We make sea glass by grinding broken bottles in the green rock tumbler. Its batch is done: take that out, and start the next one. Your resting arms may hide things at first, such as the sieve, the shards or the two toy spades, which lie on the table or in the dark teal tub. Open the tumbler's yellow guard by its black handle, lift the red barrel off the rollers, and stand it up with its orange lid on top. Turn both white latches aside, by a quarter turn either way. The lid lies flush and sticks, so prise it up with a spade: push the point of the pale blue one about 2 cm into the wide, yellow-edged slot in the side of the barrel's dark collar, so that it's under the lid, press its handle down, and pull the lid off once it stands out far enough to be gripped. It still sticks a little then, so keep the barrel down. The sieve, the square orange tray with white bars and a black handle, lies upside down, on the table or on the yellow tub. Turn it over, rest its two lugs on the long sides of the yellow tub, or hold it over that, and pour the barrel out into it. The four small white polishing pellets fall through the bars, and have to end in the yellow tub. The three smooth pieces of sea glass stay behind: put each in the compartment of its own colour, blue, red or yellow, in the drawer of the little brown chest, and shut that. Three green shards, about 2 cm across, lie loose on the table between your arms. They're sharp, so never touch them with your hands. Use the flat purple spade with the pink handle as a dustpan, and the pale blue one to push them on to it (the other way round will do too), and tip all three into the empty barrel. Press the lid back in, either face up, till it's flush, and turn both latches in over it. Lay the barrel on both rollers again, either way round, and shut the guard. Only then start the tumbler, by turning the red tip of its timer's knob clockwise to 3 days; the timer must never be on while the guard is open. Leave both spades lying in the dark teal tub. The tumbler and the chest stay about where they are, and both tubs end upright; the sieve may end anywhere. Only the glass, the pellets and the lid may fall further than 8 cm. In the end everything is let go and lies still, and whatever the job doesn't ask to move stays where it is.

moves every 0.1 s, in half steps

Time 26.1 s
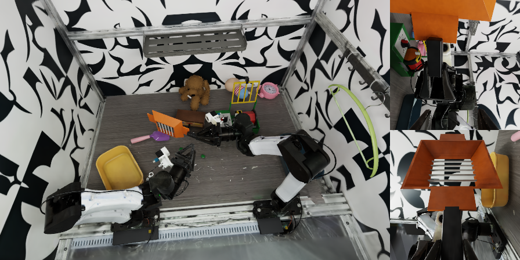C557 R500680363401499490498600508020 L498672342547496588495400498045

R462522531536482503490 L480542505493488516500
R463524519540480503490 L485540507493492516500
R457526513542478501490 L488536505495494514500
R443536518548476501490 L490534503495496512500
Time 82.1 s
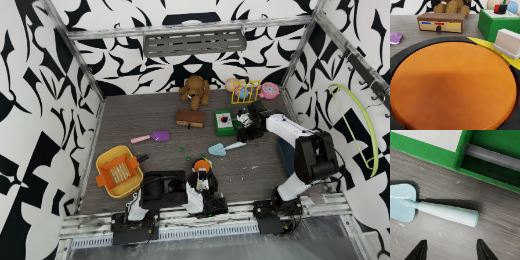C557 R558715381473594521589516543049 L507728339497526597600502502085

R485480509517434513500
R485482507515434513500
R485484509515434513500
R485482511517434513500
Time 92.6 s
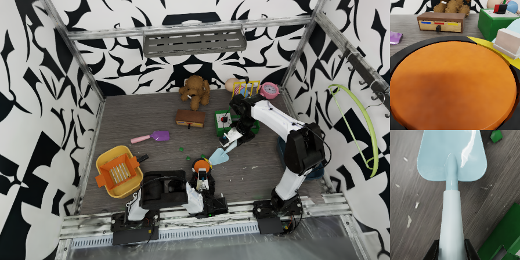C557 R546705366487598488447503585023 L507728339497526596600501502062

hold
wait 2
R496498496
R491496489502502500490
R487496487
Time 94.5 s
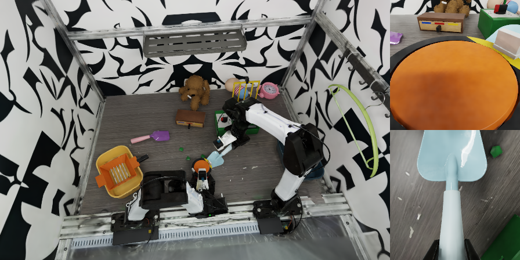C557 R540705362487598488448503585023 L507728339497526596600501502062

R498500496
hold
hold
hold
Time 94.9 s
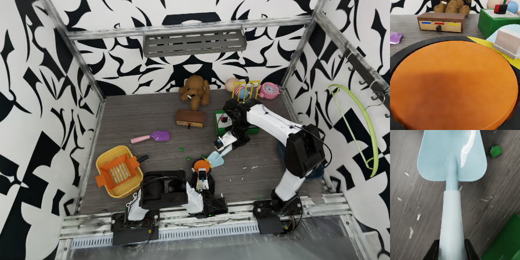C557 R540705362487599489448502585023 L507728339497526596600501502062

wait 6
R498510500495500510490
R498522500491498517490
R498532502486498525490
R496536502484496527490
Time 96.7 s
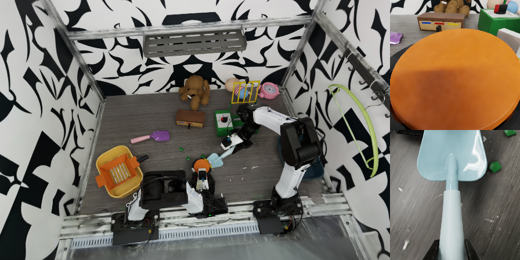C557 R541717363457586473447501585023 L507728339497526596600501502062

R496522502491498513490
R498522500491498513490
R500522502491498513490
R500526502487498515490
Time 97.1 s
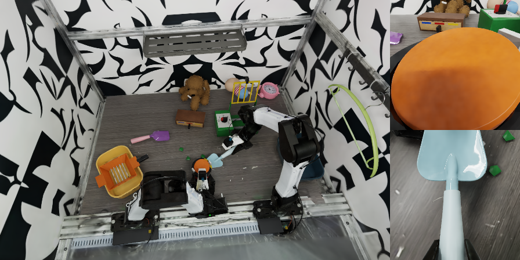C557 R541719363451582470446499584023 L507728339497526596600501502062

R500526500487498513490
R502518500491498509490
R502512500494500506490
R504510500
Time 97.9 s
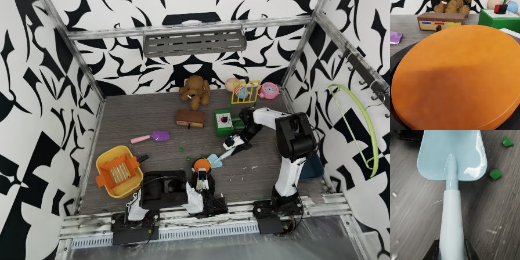C557 R540721363446577466446499584023 L507728339497526596600501502062

R506504500
R504502500
R504500500
R504500500
R506500500
R504500500
R504500500
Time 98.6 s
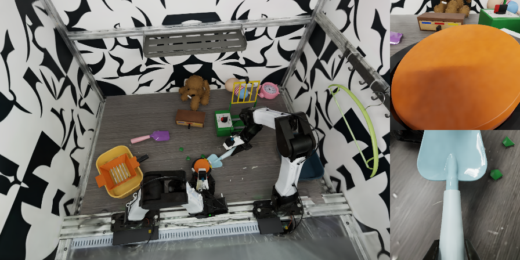C557 R541722363446576465446500584023 L507728339497526596600501502062

hold
R504500500
hold
hold
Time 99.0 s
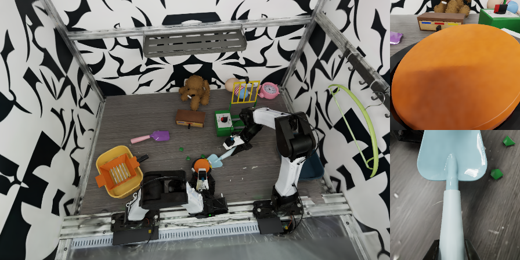C557 R541721363446577465446501584023 L507728339497526596600501502062

R508490505507500488490
R513478509513500481490
R519468513518500475490
R523460516524498472490
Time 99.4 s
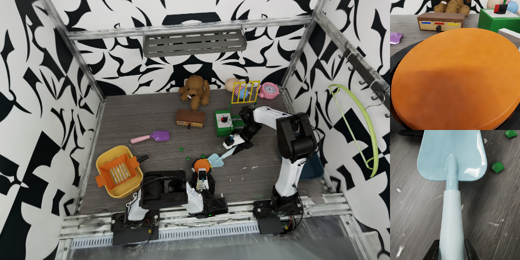C557 R543720364453582468447503584023 L507728339497526596600501502062

R525458516524498472490
R527458516522500471490
R531464520518500477490
R534470522515500483490
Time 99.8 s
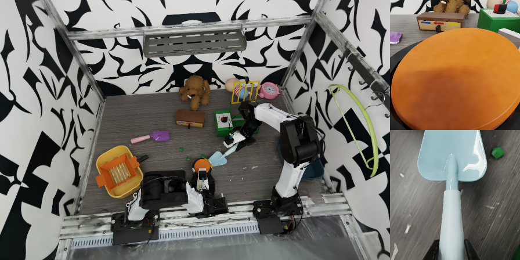C557 R546715366464590474446503584023 L507728339498526596600501502062

R538476525513500489490
R538478525513500493490
R511478541512506495490
R480476555510512499490
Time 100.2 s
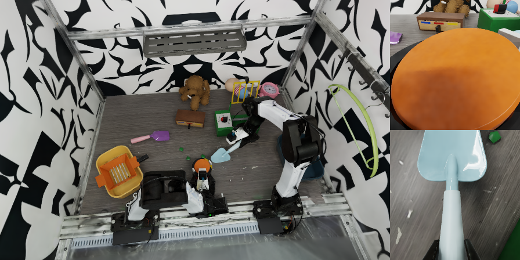C557 R550712370467592478449503586023 L507728339498526596600501502062

R451478567510520501490
R435488564504526500490
R428492559502530500490
R442492548502526502490
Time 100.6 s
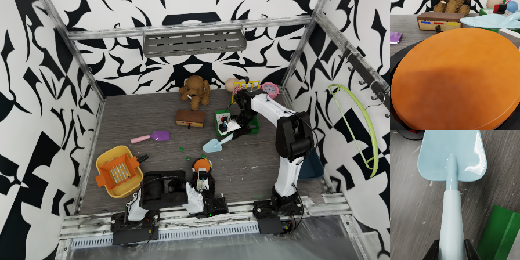C557 R541710379466592483459502591023 L507728339498526596600501502062

R438490548504530504490
R432488547506536504490
R426488549506536506490
R415488546508542507490
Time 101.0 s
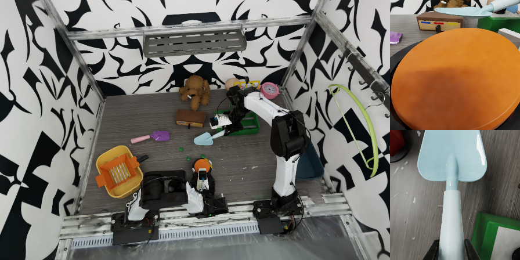C557 R533708384464592487474503596023 L507728339498526596600501502062

R411488544508550507490
R431490537510538507490
R427490537510542507490
R425488539512548507490
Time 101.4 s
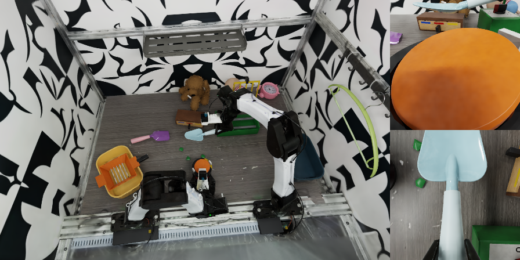C557 R523708386462592494493504600023 L507728339498526596600501502062

R413488534514556507490
R402486525513558509490
R406486519513560509490
R413488516513564511490
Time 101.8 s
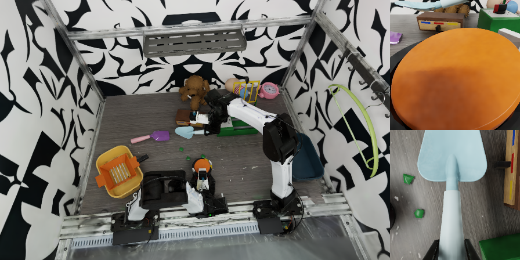C557 R510708384463593503517503598023 L507728339498526596600501502062

R417488512515566511490
R419488510515566511490
R417482508517566511490
R417480510517566513490
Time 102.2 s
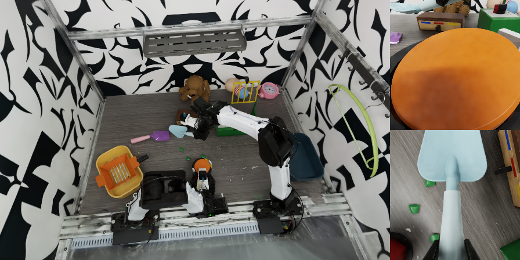C557 R500709380467593514544502590023 L507728339498526596600501502062

R417482510517568513490
R413484512517568515490
R413484506519568515490
R416486498519568515490
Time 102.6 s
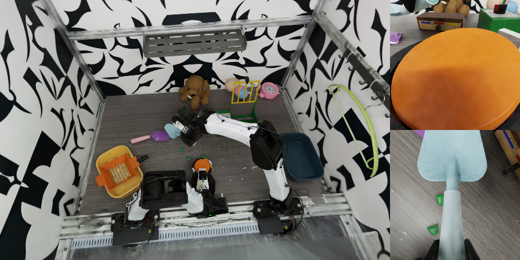C557 R489710375473593525567500574023 L507728339498526596600501502062

R423490487519568515490
R429496477517568515490
R438504466515566513490
R445508462515564513490
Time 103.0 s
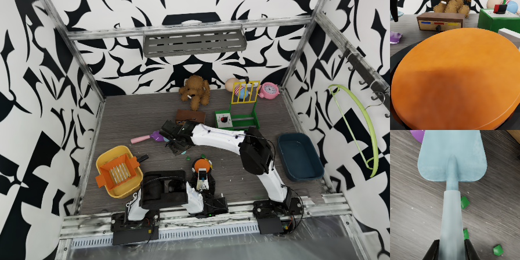C557 R480713366481592533585498553023 L507728339498526596600501502062

R458502475515552513490
R466506472517548513490
R472510468517546513490
R467516456517546511490
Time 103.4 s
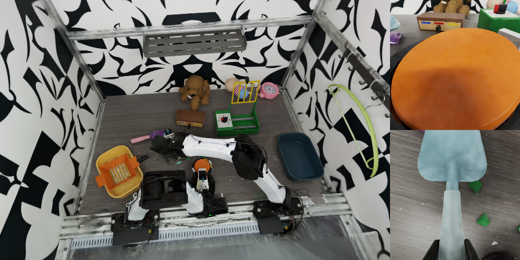C557 R477717357489592538594497534023 L507728339498526596600501502062

R470508470517534511490
R472510468515532513490
R478512466517532513490
R479518460517532511490
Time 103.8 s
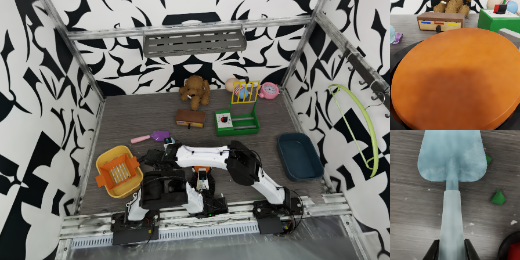C557 R475720348493591540598498521023 L507728339498526596600501502062

R478518464515526509490
R478522474515522509490
R481518491515520511490
R480516499517516511490
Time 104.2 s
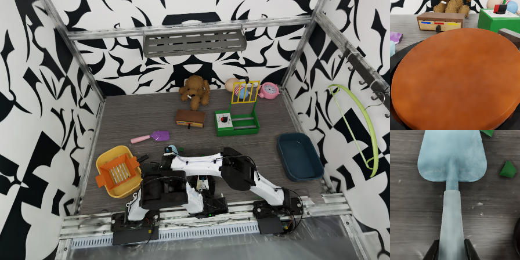C557 R474726340497591541599498512023 L507728339498526596600501502062

R480510503515512511490
R481512509515506511490
R481512513515504509490
R483516517515502509490
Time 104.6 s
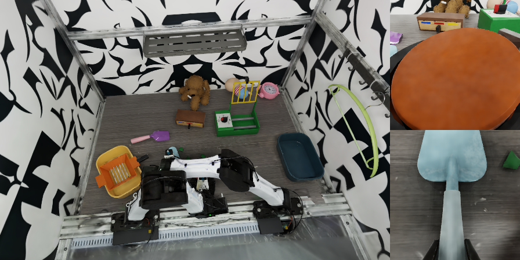C557 R474728339497591542600499509023 L507728339498526596600501502062

R483518515516502507490
R485522515516500507490
R485522515516500507490
R487522515514500507490
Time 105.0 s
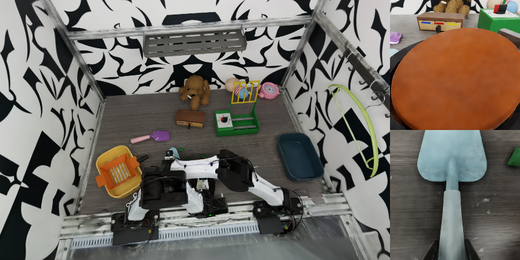C557 R474731339497591542600499508023 L507728339498526596600501502062

R485514515514500507490
R485512513514500505490
R487512511512500505490
R489512511512500505490
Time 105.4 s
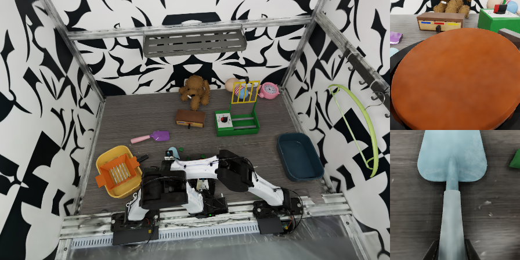C557 R473731340497590543600500508023 L507728339498526596600501502062

R487512509512500505490
R489510509510500505490
R489510507510500503490
R494508504506500502490
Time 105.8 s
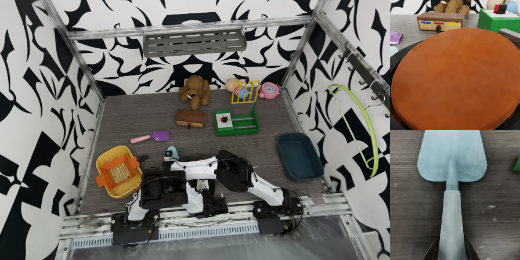C557 R472732341495588547600501508023 L507728339498526596600501502062

R496504502
hold
hold
hold
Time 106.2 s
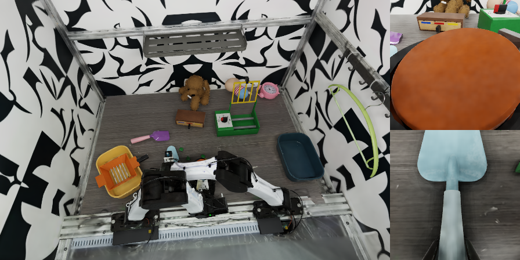C557 R472732341495587548600501508023 L507728339498526596600501502062

hold
R500502498498500500528
R500502498498500500528
R500500498498500500523
R500498500
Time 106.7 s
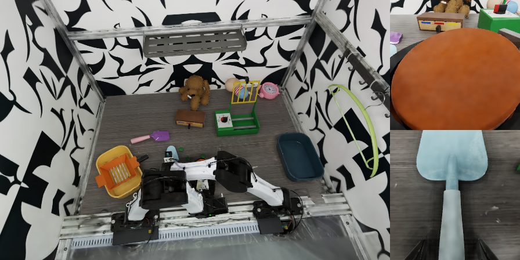C557 R472733341495588548600501508050 L507728339498526596600501502062

hold
hold
R500496502
R500496502
R500496502
R500496502
R500496502
R500496502
R500496502
R500496502
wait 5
R499464514500500500536
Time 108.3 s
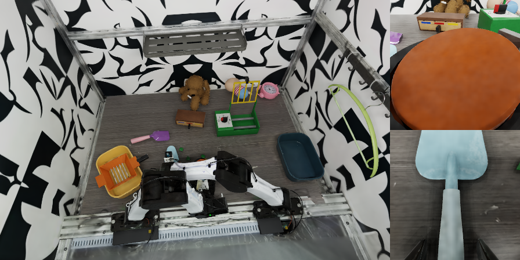C557 R472733341496588547600501508058 L507728339497526596600501502062

R498432528500500502536
R501396548502496502519
R509374569502492502500
R520350554502482504500
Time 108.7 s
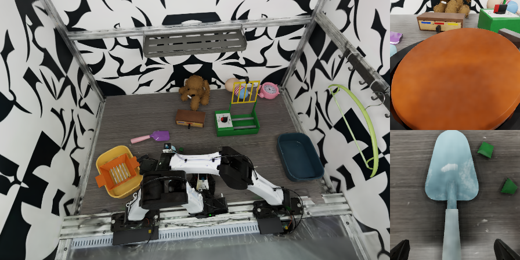C557 R472722348495588547600501508085 L507728339497526596600501502062

R522330530504472506500
R522324504503462508500
R517324489503456508500
R521336489503450508500
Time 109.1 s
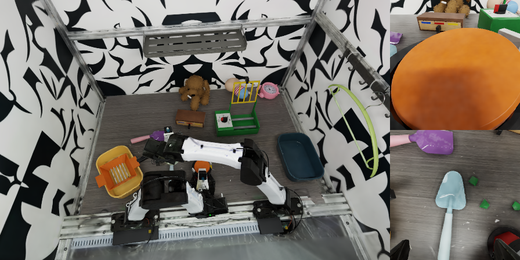C557 R475697351484587547597505522085 L507728339497526596600501502062

R527344492503446508500
R531366492505440508500
R530378496505440510500
R528398494507438513500
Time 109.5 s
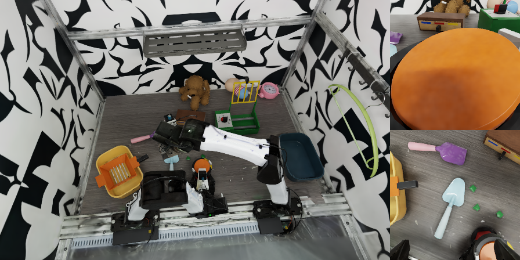C557 R480676351470585542588509546085 L507728339497526596600501502062

R525420492507436513500
R521440489507434513500
R513446491507434515500
R509454489507434519500
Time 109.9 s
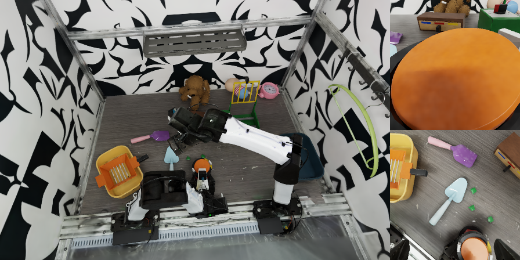C557 R487669351457584532573511568085 L507728339497526596600501502062

R507458486509432521500
R507466486508432523500
R505466486510432525500
R505468484510432525500
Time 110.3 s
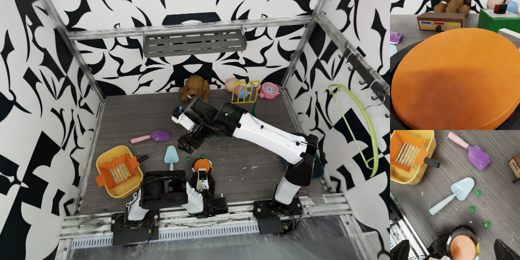C557 R492667351447582519551514585085 L507728339497526596600501502062

R505470482510430525500
R507472482510430527500
R509474481510430527500
R512476479510428527500
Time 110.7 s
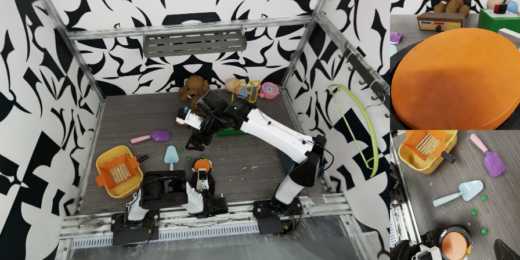C557 R496667351438579504525515596085 L507728339497526596600501502062

R512476475510428527500
R516486471508428525500
R520498469506428525500
R520512471506428523500
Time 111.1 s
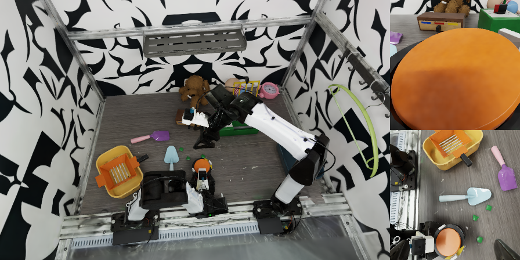C557 R500665351433573488495513599085 L507728339497526596600501502062

R520526473505428520500
R520542473503430520500
R524548474501430520500
R526556474500432522500
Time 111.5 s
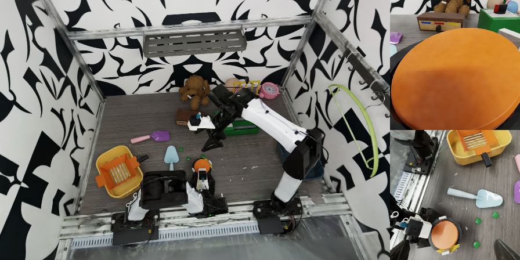C557 R504672350436571469466510593085 L507728339497526596600501502062

R526566474500432522500
R524578474500438522500
R522578473499444520500
R518570477499452520500
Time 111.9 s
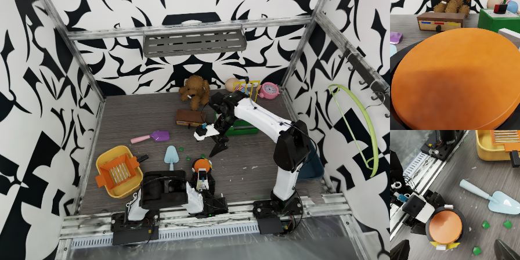C557 R508685349444568453441507580085 L507728339497526596600501502062

R511548481497464518500
R509538483497472516500
R507530482495478514500
R507530482493482512500
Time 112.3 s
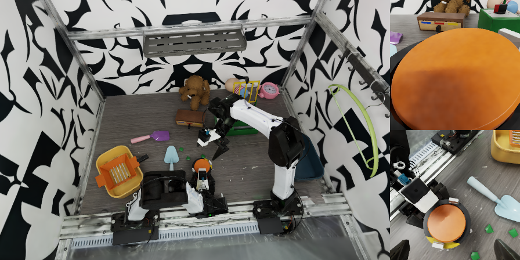C557 R510692348448568448430501571085 L507728339497526596600501502062

R507528484491484509500
R507524484489488509500
R505520484489490507500
R505518484487492507500
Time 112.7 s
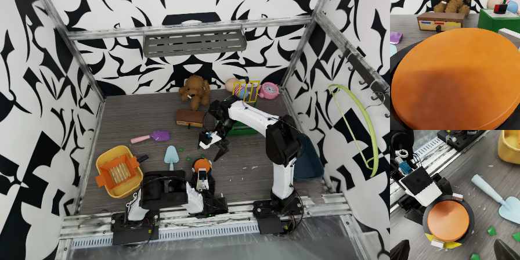C557 R511696348450567445426499567085 L507728339497526596600501502062

R503518484488492505500
R505520484488492505500
R505514482488494505500
R503508482488496503500
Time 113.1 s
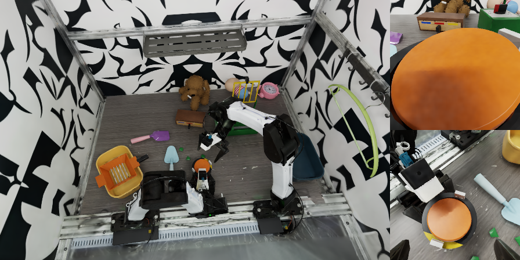C557 R511698348451567443423498564085 L507728339497526596600501502062

R503504484488498503500
R501502484488500503500
R501502484486500501500
R501502484486500501500
